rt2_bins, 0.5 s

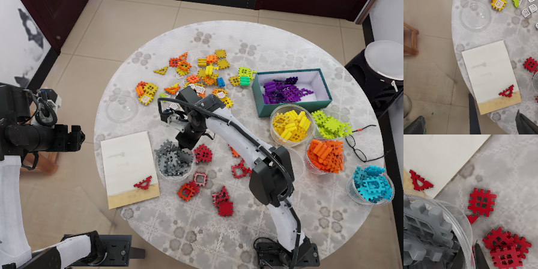R 340 43 124, -9 40 -91, 86 -44 -27, 8. L 272 346 314, 45 -2 -89, -1 -100 2, 92. Camera -17 -10 927, 44 -2 -90, 1 -100 2

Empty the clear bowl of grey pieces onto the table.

0 131 141 117 128 128 139 255 128 128 128 128 128 128 0
